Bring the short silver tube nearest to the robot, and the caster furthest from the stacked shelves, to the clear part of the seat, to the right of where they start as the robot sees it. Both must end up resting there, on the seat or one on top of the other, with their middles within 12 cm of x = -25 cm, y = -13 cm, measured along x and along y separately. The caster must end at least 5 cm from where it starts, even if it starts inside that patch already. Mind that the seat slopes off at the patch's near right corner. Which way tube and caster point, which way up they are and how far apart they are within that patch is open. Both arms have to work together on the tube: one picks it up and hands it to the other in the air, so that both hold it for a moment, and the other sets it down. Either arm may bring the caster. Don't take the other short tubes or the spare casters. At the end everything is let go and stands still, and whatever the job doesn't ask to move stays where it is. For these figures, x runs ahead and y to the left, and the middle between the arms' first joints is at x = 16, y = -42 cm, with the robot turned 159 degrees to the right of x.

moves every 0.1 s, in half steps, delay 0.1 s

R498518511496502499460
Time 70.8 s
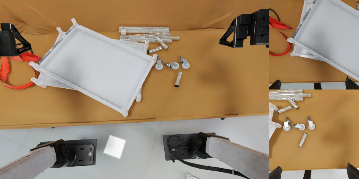C569 R571566312498589546600500505092 L423566302497588548600500505092

R494536521492502500460
R492556539486506501472
R486568550483508501489
R488566549483508501495
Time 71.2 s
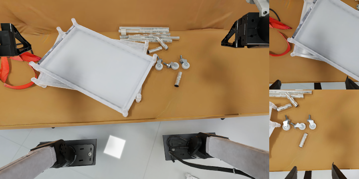C569 R569572315497591542600500505045 L423566302497588548600500505092

R488566549484510499500
R488564551484512499500
R488564551484512499500
R488566551484512499500
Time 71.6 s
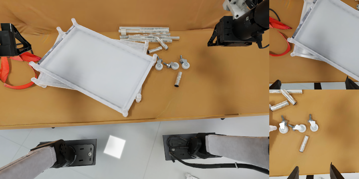C569 R567583323498595532600501503042 L423566302497588548600500505092

R488564554484510499500
R487560553487510499500
R487558559490510499500
R487550564493510499500
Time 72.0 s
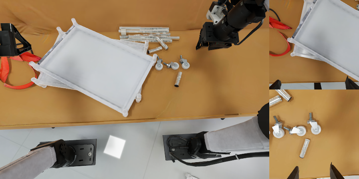C569 R565597330499598519600501499042 L423566302497588548600500505092

R487544564493510499500
R486548563493510499500
R487552561491510498500
R487554559491510498500
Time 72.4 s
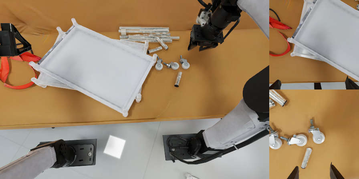C569 R563607338499599510600501495042 L423566302497588548600500505092

R488556551494508497500
R489550542497506497500
R492540539500506497500
R493530537
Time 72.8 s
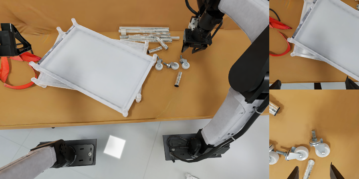C569 R562619343500600502600500493042 L423566302497588548600500505092

R493524534504504498500
R493520529
R494516524
R494514521
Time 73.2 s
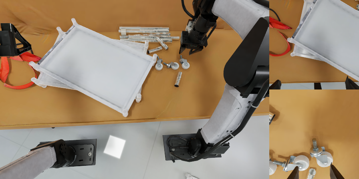C569 R561624345500600501600500491042 L423566302497588548600500505092

R494518516
R495524512
R495528506
R494528503
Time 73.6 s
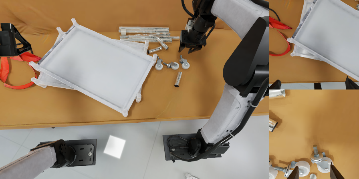C569 R561625348500600504600501491042 L423566302497588548600500505092

R496524502
R496518502
R496516502
R496514502
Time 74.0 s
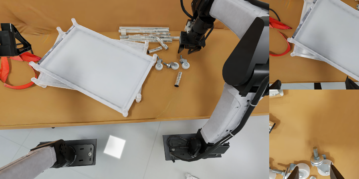C569 R561626348500600504600501491042 L423566302497588548600500505092

R496514502
R496514502
R496514502
R494514503
R494514503
R497512500
R497510500
R499508501
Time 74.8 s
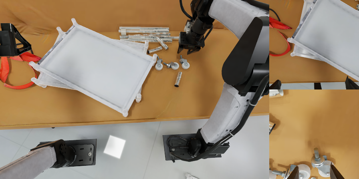C569 R561627348500600504600501491042 L423566302497588548600500505092

R499508501
R499508501
R499508501
R499508501
R499508501
R499508501
R499508501
R499508501
R497506500
R497506500
R497506500
R499506501
R499506501
R499506501
hold
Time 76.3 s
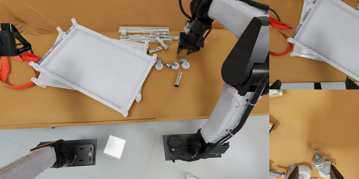C569 R561627348500600503600500491042 L423566302497588548600500505092

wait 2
R501520496
R507540490
R505532486
R507528490
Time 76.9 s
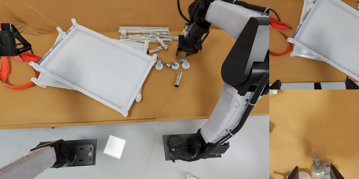C569 R561632347500600503600500491042 L423566302497588548600500505092

R507524498
R507528495
R508526491497500500500
R509524490494500500500
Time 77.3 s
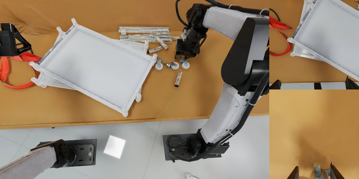C569 R561636347501600505600500491042 L423566302497588548600500505092

R507524487492500500500
R506526484492500500500
R506530481492500500500
R508530480489500500500
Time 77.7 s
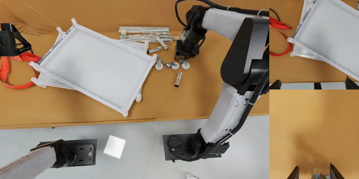C569 R561638347501600505600499491042 L423566302497588548600500505092

R508532477489500500500
R506530479489500500500
R506532479489500500500
R506532479489500500460
R506530479489500500460
R508532477487500502482
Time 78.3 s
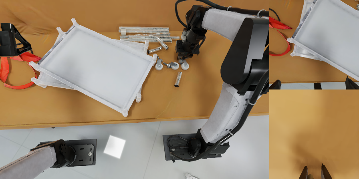C569 R562638347502600505600498491014 L423566302497588548600500505092

R505530477489500503491
R502530477489500503491
R502530477489500503491
R502530477489500503491
R502530477489500503491
R502532477489500503491
R502530477489500503491
R502530477489500503491
R502532477489500503491
R502532477489500503491
R502530477489500503491
R502484489493500502491
R500436500500500500491
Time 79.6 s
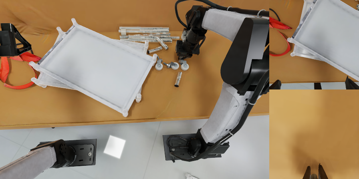C569 R562638347502600505600498491010 L423566302497588548600500505092

R503396506
R507362528514500502491
R533360520517506502491
R560368506517512502491
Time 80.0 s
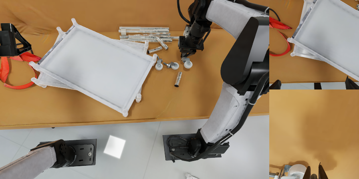C569 R562628345503600498600497491010 L423566302497588548600500505092

R580404495516516501491
R590436493517518502491
R580460487513514501491
R570490477509512502491
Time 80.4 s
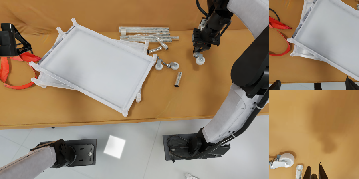C569 R574619343503600500598497480010 L423566302497588548600500505092

R564510480509512502491
R559516478506510503491
R550524481506512503491
R541530488509510502491
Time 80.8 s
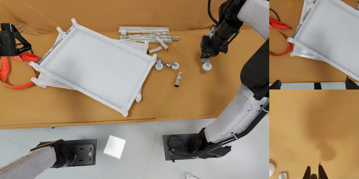C569 R584626340502600499596497471010 L423566302497588548600500505092

R532530489509510502491
R522514491506508503491
R515510495506504503491
R510512501506502503491
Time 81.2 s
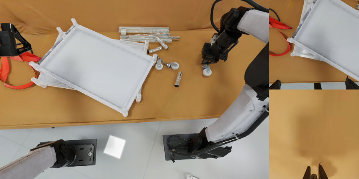C569 R589634338503600500594498467010 L423566302497588548600500505092

R507516498
R507516498
R507516498
R507516495
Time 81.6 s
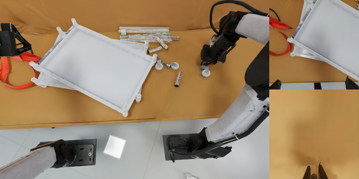C569 R589637338503600502594498466010 L423566302497588548600500505092

R505516491
R504514493499500504491
R504516490
R502520489496500504491
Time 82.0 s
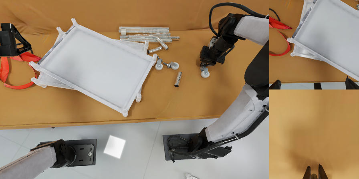C569 R589639338503600502594498466010 L423566302497588548600500505092

R502520489496500504491
R502520489496500504491
R502520489496500504491
R502520489496500504491
R502520489496500504491
R502520489496500504491
R502520489496500504491
R502520489496500504491
R503504494497500503491
R500488500500500500491
R501488501500500500531
R501490501501500501531
R503490503501500501521
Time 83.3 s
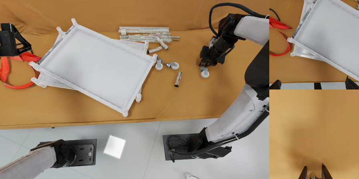C569 R589639338504600502594498466029 L423566302497588548600500505092

R501490501
R501490501
R501490501
R500456503
R501422501
R500382511507500501500
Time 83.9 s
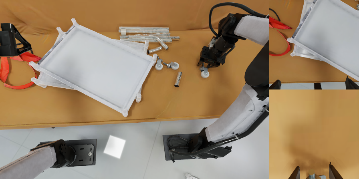C569 R589637336503600499594497466040 L423566302497588548600500505092

R498354523514500499500
R474352511515502498500
R445356501517502499500
R424396488513502501510
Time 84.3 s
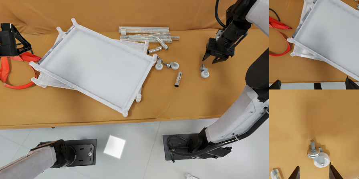C569 R587622335502600495594496467040 L423566302497588548600500505092

R420432483511502502510
R425458475507504504505
R426484462500506506500
R426500459500506506500
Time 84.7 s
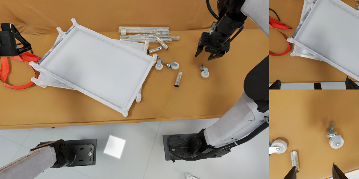C569 R574615332503600497595496468049 L423566302497588548600500505092

R428506461500506506500
R435512470502506507500
R447514478505508507500
R457516482505508507500
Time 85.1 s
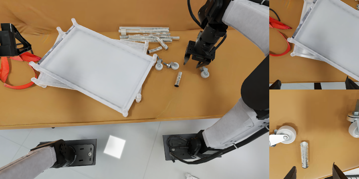C569 R563620325502600492595496468050 L423566302497588548600500505092

R465510484503506506500
R471500490505504507500
R480496495506504505500
R486498498506502505500
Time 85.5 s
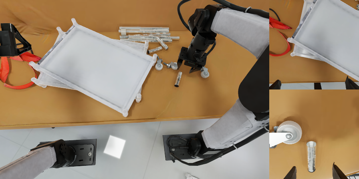C569 R558626323501599490594496467050 L423566302497588548600500505092

R490498499507502504500
R492496500507502504500
R492496500506502505500
R492496500506500505500
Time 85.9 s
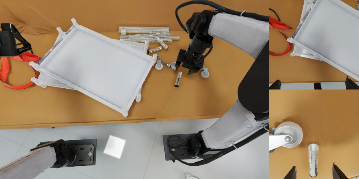C569 R557629322501600490594496466050 L423566302497588548600500505092

R492498500506500505500
R492494500504500504500
R492488500
R493486502504500504500
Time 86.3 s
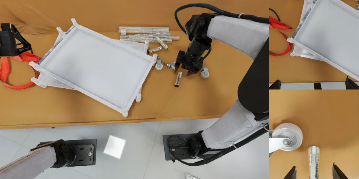C569 R557631322501600491594496466050 L423566302497588548600500505092

R493486502504500504500
R494486503504500504500
R494486503504500504500
R494486503504500504500
R494486503504500504500
R493486502504500504500
R494486503
R496486502
R497486503
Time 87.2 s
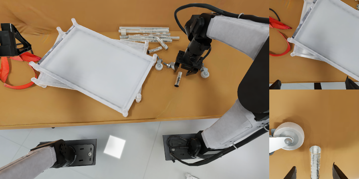C569 R557631322500600491594497466050 L423566302497588548600500505092

R497486503
R497486503
R497486503
R497486503
R499488501
R499490501
R500496500
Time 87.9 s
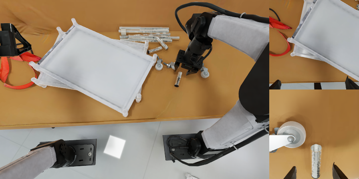C569 R556629322499600493594498466050 L423566302497588548600500505092

hold
hold
R501516496
R501532493
R504546490
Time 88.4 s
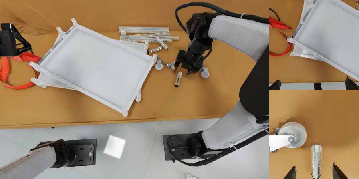C569 R556630323499600494594499466050 L423566302497588548600500505092

R502548489
R502538491
R502536489493500499500
R502536489490500499500
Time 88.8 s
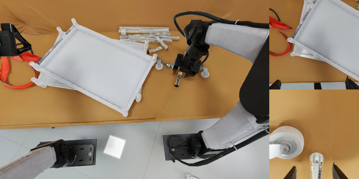C569 R556635322499600495594499466050 L423566302497588548600500505092

R504540487487500499500
R505542486487500499500
R504536487490500499500
R504534487490500499500
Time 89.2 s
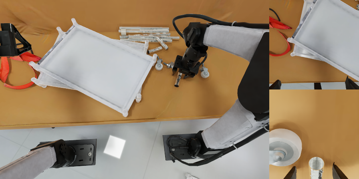C569 R556637321499600493594499466050 L423566302497588548600500505092

R505536486487500499500
R505540483486500498500
R504540484487500499500
R504540484487500499500
R504540484487500499500
R505540483486500498460
R505540483486500498460
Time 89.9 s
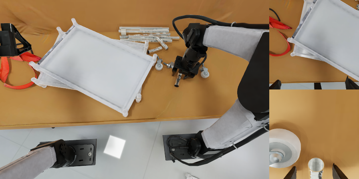C569 R556638321499600493594499466039 L423566302497588548600500505092

R508540483486500498472
R505540483484500499482
R505538483484500499482
R505538483486500501482
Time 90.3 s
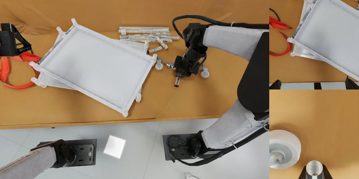C569 R556638321499600493594499466019 L423566302497588548600500505092

R505538483486500501490
R503538481484500499490
R503538481484500499490
R505538483486500501490
R505538483486500501490
R505538483484500499490
R503538481484500499490
R505538483487500499490
R504508487490500499490 L520502502498504496460
R502478491494500500490 L541504503498510493460
R501450501500500500490 L557504503500512489482
R499444516507500501490 L547504502500510489500
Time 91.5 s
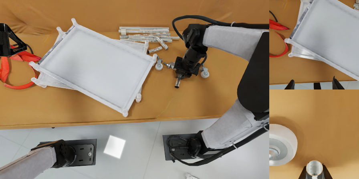C569 R557637319499599489594497466019 L426566303500588548600499502053

R500434527516502504490 L561506502498512485500
R501436520514502505490 L577508503498516482500
R502436513512504508490 L592510503496518478500
R502448515510504507490 L572508501496512480500
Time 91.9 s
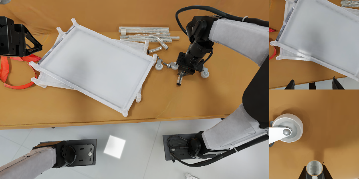C569 R556629320498600493594500466019 L436567303509588546600493493053

R502458515516506512490 L572508504498512482500
R505468513518510516490 L581512507496514480500
R506472505519512520490 L594514507496518478500
R504484501513510518490 L574512505496514480500
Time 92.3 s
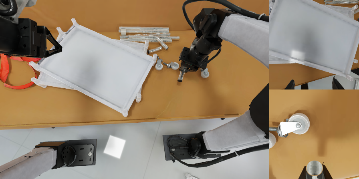C569 R556622321492600502593508463019 L448568304520588544598485484053

R501490496511510518490 L572516504494514480500
R501490499514510521490 L579518505494516480500
R503486497515512522490 L592520506493518478500
R501486499512510519490 L574518503495514482500
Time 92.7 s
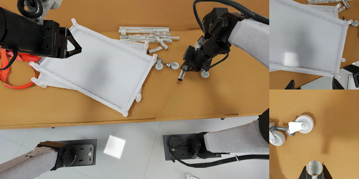C569 R556619321483598512590520460019 L460570305531586541594477475053

R500488497512510519490 L572518501494514480500
R500488497514510521490 L579518502494516480500
R501486496514512523490 L592522503492520479500
R500486497512510519490 L572522498491516483500
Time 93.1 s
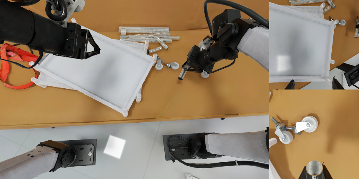C569 R556616321475594521585532458019 L473573307542583537589469467053

R499488499512510522490 L571522497491516483500
R500488497514510523490 L579522500494516480500
R501486496515510525490 L592526500492520479500
R500488497511508521490 L571526494489516482500
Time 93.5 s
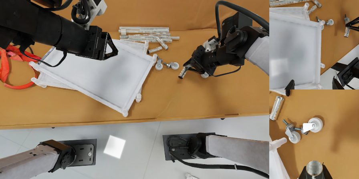C569 R556614321467589531579544458019 L485576308552579532583462459053

R498486496511508521490 L571526494489516482500
R500488497514510523490 L578524495492518482500
R501486493515512525490 L589530495491522481500
R500488494511508521490 L569528493489518485500
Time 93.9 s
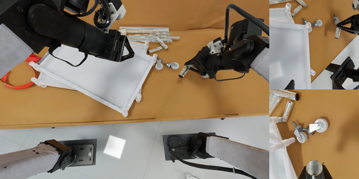C569 R556611320461583541573555459019 L497580309561575526576455453053

R498488493512508522490 L568530492489518485500
R500488494514508523490 L576528494492520482500
R501486490515510525490 L587534494491524481500
R501488493512508522490 L567532489487520485500
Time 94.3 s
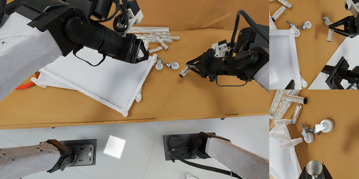C569 R556608320456574550565565461019 L508584310569570519567448447053

R501492490511508524490 L566532487488520484500
R502494489512508525490 L573530491492520482500
R504494484514510526490 L583538489491524481500
R501494487509508522490 L565538486488520486500
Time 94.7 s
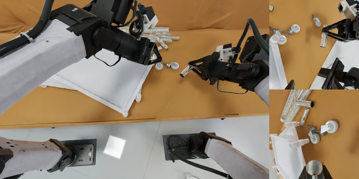C569 R557606318452565559557574464019 L520588311576563512557442441053

R497498492504504517490 L563538485488518489500
R497500497500500511490 L566534487491516489500
R501504499499500507490 L570534489491514489500
R503504500 L563530490493512490500
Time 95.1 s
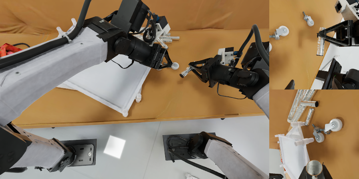C569 R556605317449559562551579466019 L530595311580559503548438439053

R506504500 L542514493494510492500
R506506500 L537506493495506493500
R506506500 L535502497498504493500
R504506501 L538502497500504494500
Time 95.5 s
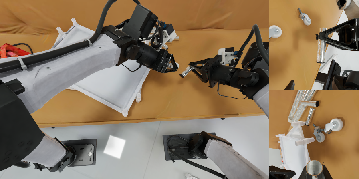C569 R556605317449559562550579466019 L536600310582558499545435439053

R504506501 L532506497
R504506501 L528504502
R504506501 L527498503
R506506500 L528496504
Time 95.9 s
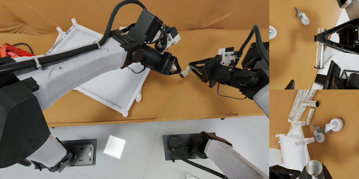C569 R556605317449559562550579466019 L539602309582557497544434439053

R503506500 L530496506
R503506500 L526494507
R500506500 L520488510
R500506500 L517482511
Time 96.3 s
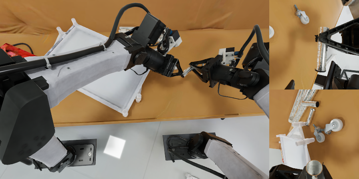C569 R557605317449559563550580466019 L541604309582558497544434440053

R501506501 L516482509504500496500
R503506500 L516482509
R501506501 L516482509
R501506501 L516482509504502496500
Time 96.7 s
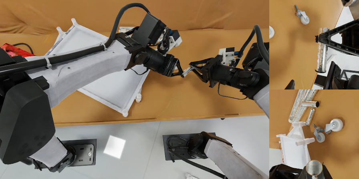C569 R557605317449559563550580466019 L541604309582557497544433440053

R501506501 L516484509504502496500
R500506500 L514484508504502496500
R500506500 L513486507
R500506500 L513484507
R501506501 L513484507
R501506499 L513484507
R501506499 L513484507
R501506499 L513484507
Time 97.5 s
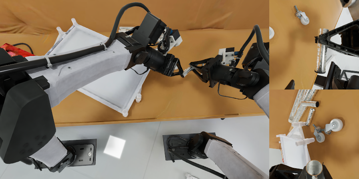C569 R557605317448559563550580466019 L542604309582557497544433440053

R500506500 L512488505
R500506500 L509492502
R501504501 L506498500
L506498500
